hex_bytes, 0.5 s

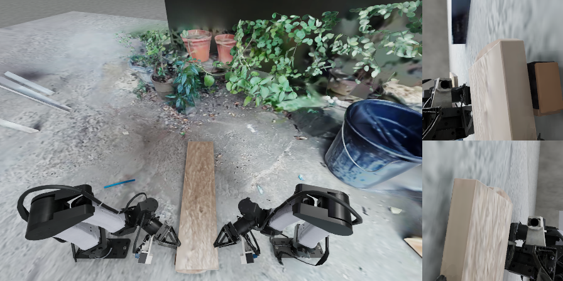R 44 758 130, -81 31 -49, -30 -95 -11, 62. L -127 763 129, 81 32 -49, -33 94 6, 62. Camera 823, 1 74 67, 100 -2 0

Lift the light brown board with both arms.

87A78C7E083385A87A5568758767ED7DC854782531
